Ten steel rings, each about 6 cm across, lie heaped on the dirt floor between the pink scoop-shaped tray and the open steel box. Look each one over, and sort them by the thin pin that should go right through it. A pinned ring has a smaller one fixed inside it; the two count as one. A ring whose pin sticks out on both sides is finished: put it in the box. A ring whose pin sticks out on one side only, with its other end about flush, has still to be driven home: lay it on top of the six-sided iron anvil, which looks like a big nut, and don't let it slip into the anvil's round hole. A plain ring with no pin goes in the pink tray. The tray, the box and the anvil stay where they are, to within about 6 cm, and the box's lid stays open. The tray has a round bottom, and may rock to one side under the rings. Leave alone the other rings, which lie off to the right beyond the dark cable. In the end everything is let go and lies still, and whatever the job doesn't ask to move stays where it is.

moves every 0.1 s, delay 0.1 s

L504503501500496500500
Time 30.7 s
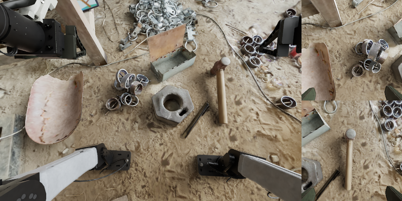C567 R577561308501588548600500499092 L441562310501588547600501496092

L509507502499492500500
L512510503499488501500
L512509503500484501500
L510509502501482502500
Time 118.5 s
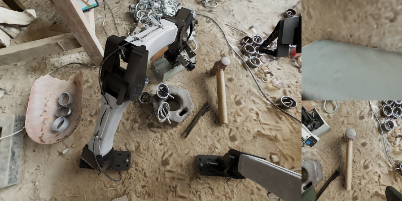C567 R577561308501588548600500499092 L530629359529592526423539449060

L500498500
L500498501
L500497501
L500497501
L500497501
L500497501
L500497501
L500497501
L500498501
L500498501
L500498501500500500514
L500498501500500500512
L500498501500500499510
L500498501
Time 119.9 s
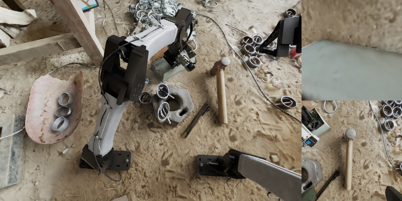C567 R577561308501588548600500499092 L530629359529592526423539450071

hold
L499498501
L495486497
L490473494
L483460487500498500500
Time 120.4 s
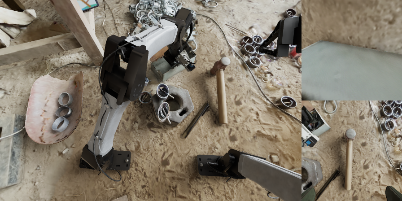C567 R577561308501588548600500499092 L530629359529592525423538449071

L478450483500496499500
L471456479498493500500
L465469477495490500500
L462486477492487501500
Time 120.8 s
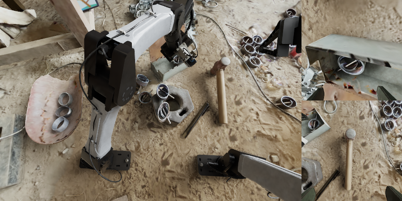C567 R577561308501588548600500499092 L524611352530592526424540448071

L461496476491485502500
L463501475491484501500
L463501474491483501500
L462501475491482501500
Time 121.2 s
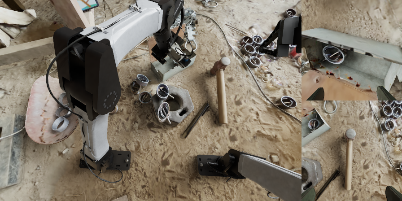C567 R577561308501588548600500499092 L513609345526594523431535436071

L461502475491481502500
L458503473490480502500
L457504471490479503500
L468504480493484502500
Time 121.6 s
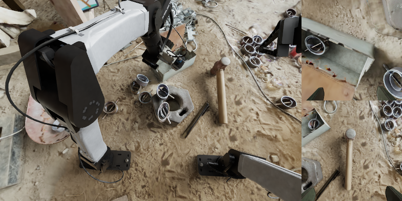C567 R577561308501588548600500499092 L504608338523595520441530425071

L468504479493484503505
L464506476492482504505
L466506478493484504500
L464504478494483504500
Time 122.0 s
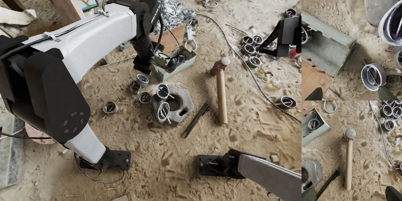C567 R577561308501588548600500499092 L495607330520597516454523414075

L461505475493481504500
L461506476493482505500
L460506475493481505500
L459507473493480506500
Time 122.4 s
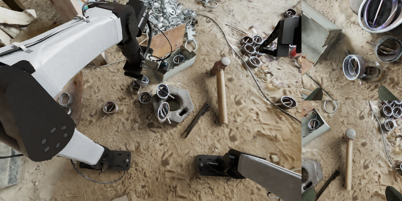C567 R577561308501588548600500499092 L485606324517598514467519407075

L458507472492480506500
L457506472493480506500
L457506471493479506500
L458507471493480506500
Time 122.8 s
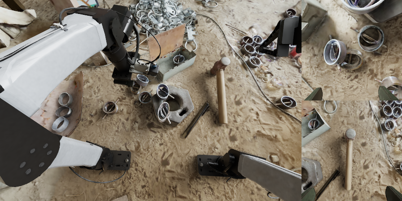C567 R577561308501588548600500499092 L474606315512599510484512402075

L459507471493480507505
L458507470493480507505
L459507470493481507500
L458508470494480507500
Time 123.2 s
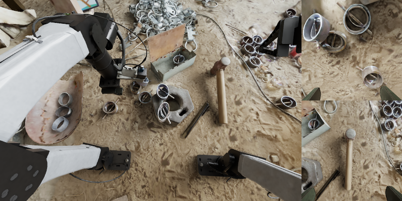C567 R577561308501588548600500499092 L462605307507600507503507400080

L458510470493480507500
L463511472493483507500
L470518477494486507500
L476524480495489506500
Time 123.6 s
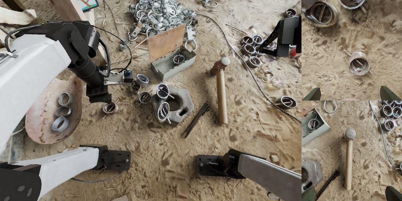C567 R577561308501588548600500499092 L452606300503600504519504402080

L479526481495490505500
L484519487496493505500
L489517490497495504500
L491517493497496504500
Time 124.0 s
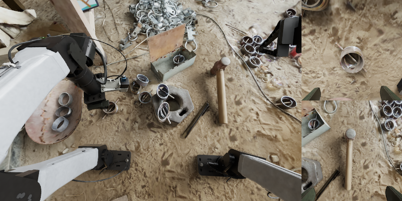C567 R577561308501588548600500499092 L449611297501600502524502403080

L491519492497496503500
L492518492497497503500
L492518492497497503500
L493517492496497503500
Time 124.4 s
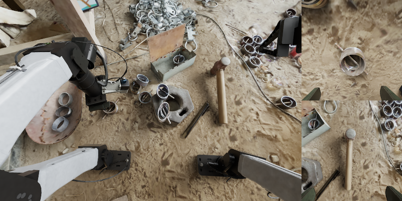C567 R577561308501588548600500499092 L449614297501600503525502403080

L492518492496497503500
L492517492496497503500
L493515491496497503500
L493512492496497503500
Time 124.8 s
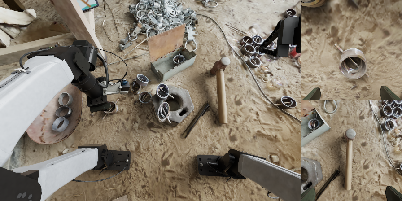C567 R577561308501588548600500499092 L448616297501600503526503403080

L493511492496497503500
L493510492496498503500
L493510492496498503500
L494508494497498503500
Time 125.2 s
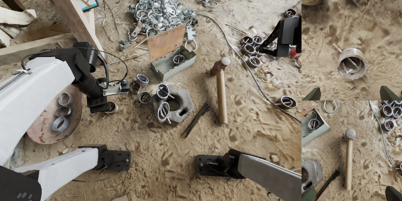C567 R577561308501588548600500499092 L448618295500600501526502404080

L496506497498498502500
L498504498
L499502499
hold
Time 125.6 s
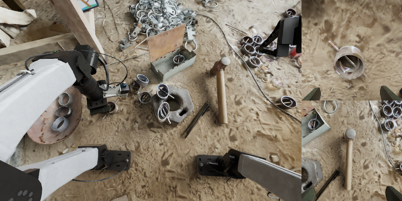C567 R577561308501588548600500499092 L447619294498600500528500404080

hold
hold
L501503500500505500500
L501506500500511499500
L500510500500517499500
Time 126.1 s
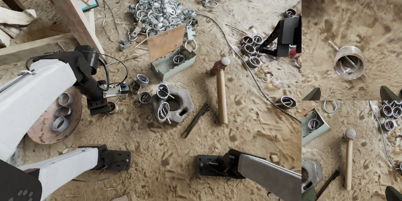C567 R577561308501588548600500499092 L447620295498600500526501403080

L500512500500522499500
L501515499499525498500
L502518499499526498500
L503520499499521498500
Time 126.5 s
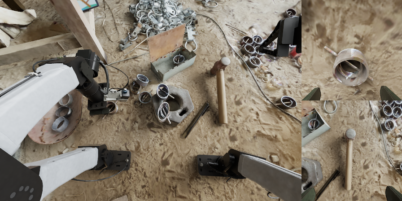C567 R577561308501588548600500499092 L446625295498600501507501400080

L504521498499516498500
L504518498499510497500
L504515498499506497500
L504512499500504497500
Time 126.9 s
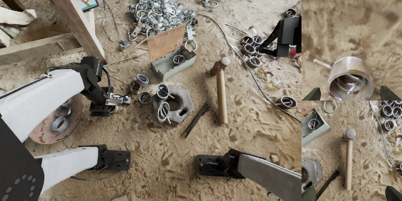C567 R577561308501588548600500499092 L445632295498600501497501400080

L505512499500503497500
L505508499499503497500
L505504499499503497500
L505500500500503497500
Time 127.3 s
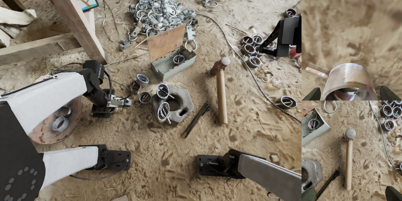C567 R577561308501588548600500499092 L445635295498600500496500400080

L505500500500503497500
L505500500500503497500
L505499500500503497500
L504500500500502498460
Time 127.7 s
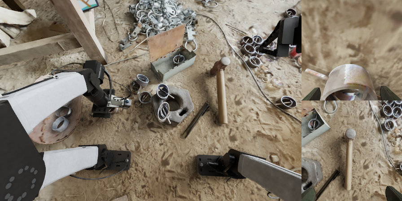C567 R577561308501588548600500499092 L446635295499600500495500400080

L503499500500501499460
L502500500500501499460
L501500500500500499460
L501500499500500499460
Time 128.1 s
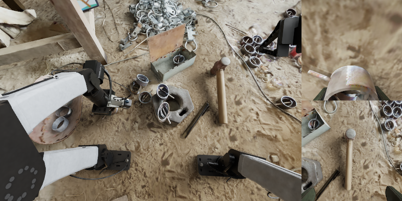C567 R577561308501588548600500499092 L446635295499600501494501400059

L501500499500500499460
L501494499
L501488499
L501477501
L500467505
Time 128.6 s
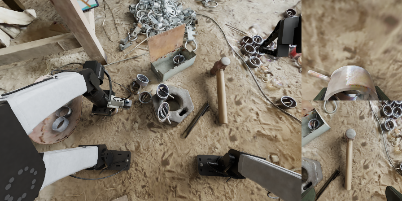C567 R577561308501588548600500499092 L447634292501600495493496400059

L499457515506500501490
L498454517508500502490
L498455514507500502490
L498456512507500502490
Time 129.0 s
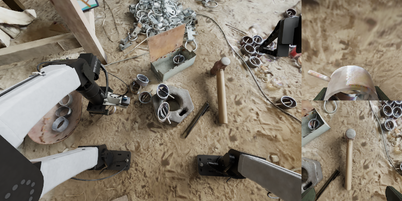C567 R577561308501588548600500499092 L447625292502600495493496400059

L497457512506500502490
L497458512506499502490
L497469512507500502490
L498479511507500502490
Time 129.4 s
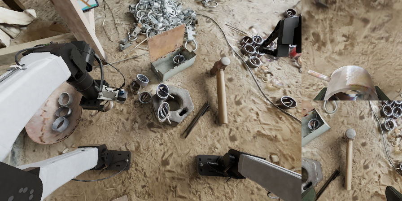C567 R577561308501588548600500499092 L447613294502600497493497400059

L498486507505500502490
L498487507505500502490
L497487507505499502490
L497487507505499502490
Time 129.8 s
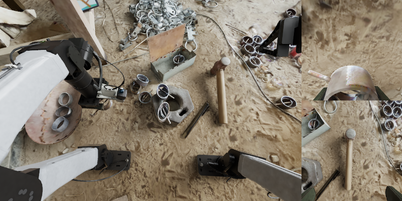C567 R577561308501588548600500499092 L447612294502600498493498400059

L498490506504500502490
L498494503
L497498501
L497499500
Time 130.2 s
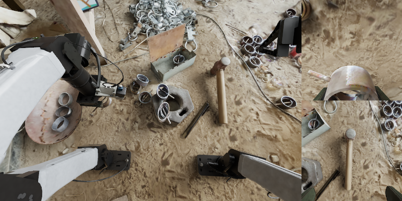C567 R577561308501588548600500499092 L447610295501600501493501400059

L498499500
hold
hold
hold
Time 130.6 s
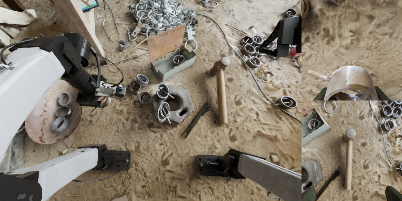C567 R577561308501588548600500499092 L446610295500600501493501400059

hold
L506499505501502499490
L512498509503504498490
L524497517505508496490
L533497522506511495490
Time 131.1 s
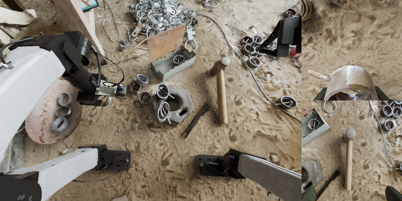C567 R577561308501588548600500499092 L449608297500600503489503401059

L530498521506509495490
L532500521505509494490
L535500523505510494490
L537499525506511493490
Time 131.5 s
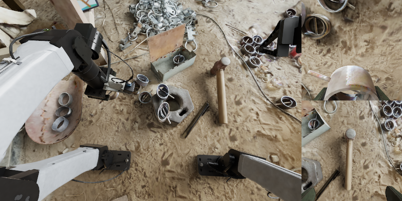C567 R577561308501588548600500499092 L457606305503599512478513403059

L538499525506512493490
L540499525507513494490
L542499526507514494490
L542499525507515495490
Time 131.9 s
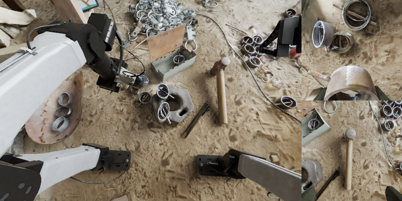C567 R577561308501588548600500499092 L467605313508598520469522408059

L542499526507515495490
L542498526508516496490
L542498526508516496490
L543498526509516497490
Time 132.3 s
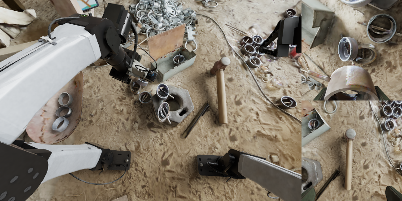C567 R577561308501588548600500499092 L480602323515594530456534417059

L543499526509516497490
L542500525509516498490
L541500525510515499490
L541499526510515500490
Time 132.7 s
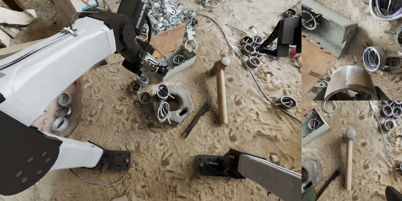C567 R577561308501588548600500499092 L492601332522590538445544429059

L541499526511515501490
L540500528511515502490
L538501527511514502490
L537507526509513504490
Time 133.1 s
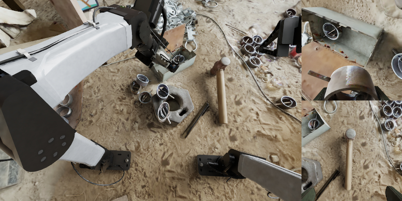C567 R577561308501588548600500499092 L503599340527585545438551441059

L536511525507513505490
L531520521503512507490
L526526518499510508490
L518532512495508509490
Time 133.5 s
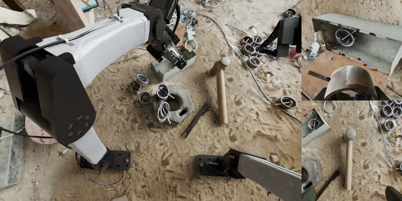C567 R577561308501588548600500499092 L514602349529584545428550452059

L514536507492506510490
L509539503490504510490
L508539502489504509490
L506539501489503509490
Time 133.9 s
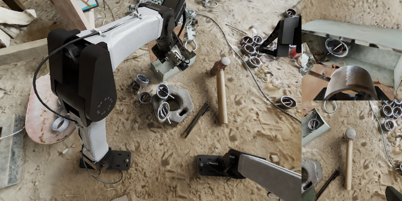C567 R577561308501588548600500499092 L515611350522591536423538449059

L505536501489503508490
L505528500493502505490
L505525500494502504490
L505522499494502504490
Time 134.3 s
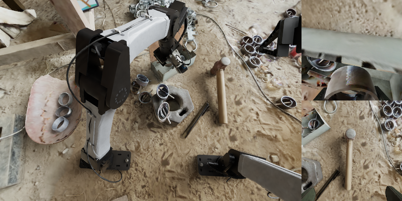C567 R577561308501588548600500499092 L515620350515596525420526446059

L505523499494502504490
L504523498494502504490
L503522498495502504490
L504520498495502503490
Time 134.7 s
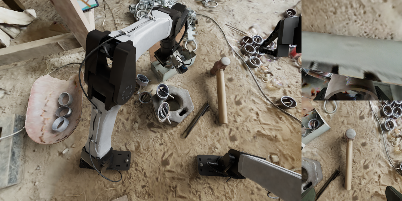C567 R577561308501588548600500499092 L516623351512597520419522445059

L504520498495502503490
L503521498495502503490
L503522498495502503490
L503519497496502503490
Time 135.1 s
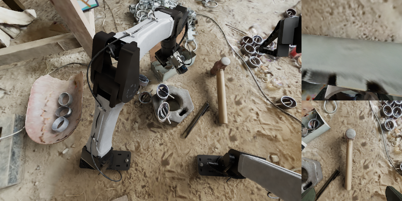C567 R577561308501588548600500499092 L516625351510598517419518444059

L503516497497502502490
L503513497498502501490
L503512497498502501490
L503512497497502502490
L503512496497502502490
